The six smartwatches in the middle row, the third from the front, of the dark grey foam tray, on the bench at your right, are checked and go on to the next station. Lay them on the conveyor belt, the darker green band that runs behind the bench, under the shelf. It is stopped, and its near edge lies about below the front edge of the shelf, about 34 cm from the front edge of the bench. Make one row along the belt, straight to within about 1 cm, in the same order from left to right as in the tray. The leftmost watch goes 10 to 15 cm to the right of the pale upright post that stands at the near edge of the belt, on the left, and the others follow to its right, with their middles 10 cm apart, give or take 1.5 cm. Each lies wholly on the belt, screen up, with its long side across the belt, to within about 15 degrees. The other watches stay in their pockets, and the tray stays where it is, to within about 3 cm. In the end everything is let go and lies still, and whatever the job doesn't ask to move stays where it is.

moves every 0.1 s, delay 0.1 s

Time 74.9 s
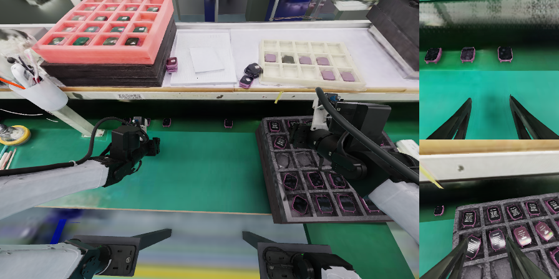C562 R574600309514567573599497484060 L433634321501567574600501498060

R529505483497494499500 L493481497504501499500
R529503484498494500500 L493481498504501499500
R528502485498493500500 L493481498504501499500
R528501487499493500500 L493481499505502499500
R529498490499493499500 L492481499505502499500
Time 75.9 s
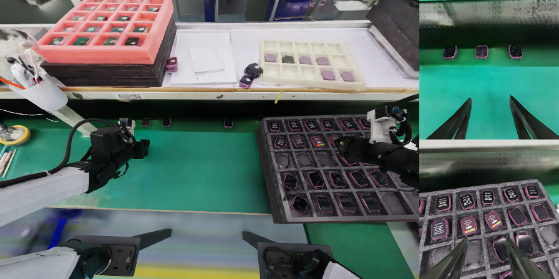C562 R608603298516572567598495482060 L424630317500568573600501499060

R532497494500494499500 L492482500504502499500
R531497494501494499500 L493482500504502499500
R526502495501494499500 L494483500504502500500
R519506497501494499500 L495483501505502500500
R513508498501494500500 L496484501505502500500
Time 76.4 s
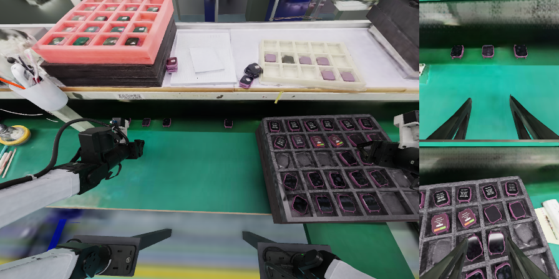C562 R624604294516573566598494482060 L420629316500568573600500499060

R511505500502495500500 L497485501504502499500
R510501501503495499500 L498485501504502499500
R507499502503496499500 L499485502504501499500
R502501503502496500500 L498484502505501500500
R499502504501496501500 L497484502505501500500
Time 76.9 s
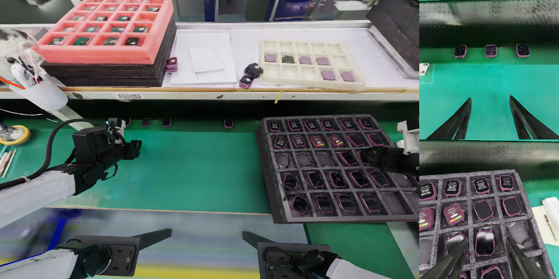C562 R630609293515574566599494485060 L418628315501569573600500499060

R497503504501497502500 L495483501505501500500
R497504503501497502500 L495484501504502500500
R497504503500498503500 L496484501504502500500
R497503503500498502500 L499485502504502499500
R497500503 L501485503505502499500
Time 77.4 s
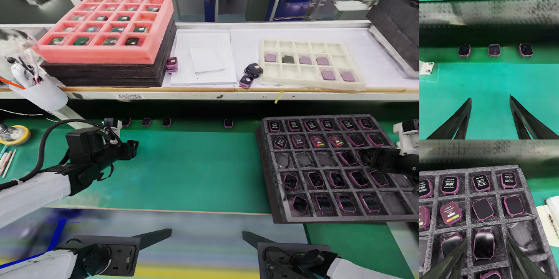C562 R630612293513575565599496486060 L415627314501569572600500499060

R497497502 L502485503505501499500
R497497502 L502485503505501500500
R497496503 L502485503505501500500
R497497502 L502486503505501500500
R497498502 L502489503504501500500
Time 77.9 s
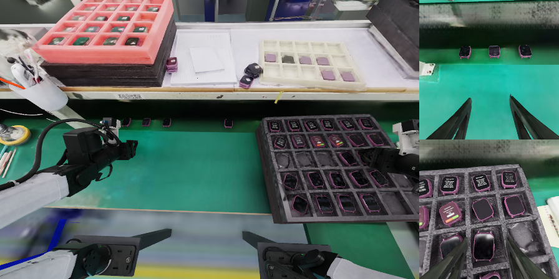C562 R630612293512575565599496486060 L415626314501568574600500498060

R497499501 L502494502
R498500501 L502497502
L502497501
L501498501
hold
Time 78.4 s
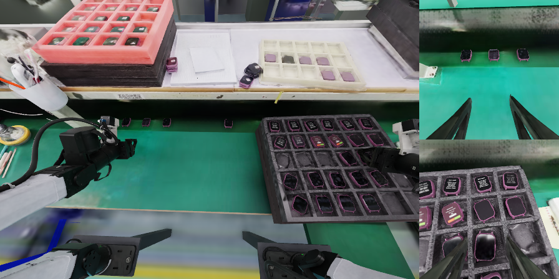C562 R630611293511575566599497487060 L415624315501566575600500498060

hold
hold
R500505500499500501480
R500510499499500502480
R500513499498500503490
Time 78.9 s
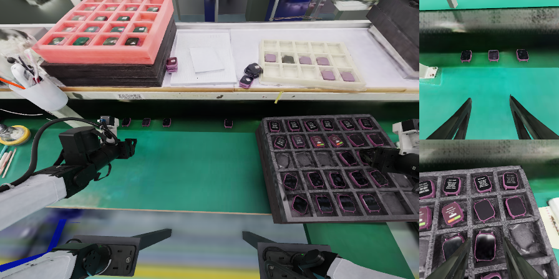C562 R630612293511575565599497487041 L415624315502566575600500498060

R499511500498500503500
R499510500
R500509500499500502500
R500509499
R500510499498500502500
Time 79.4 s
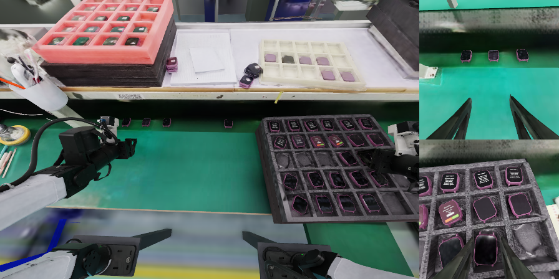C562 R629615294509576564599499487041 L415624315502566575600500498060

R501509499
R502510499
R503510498
R503510497
R503509497
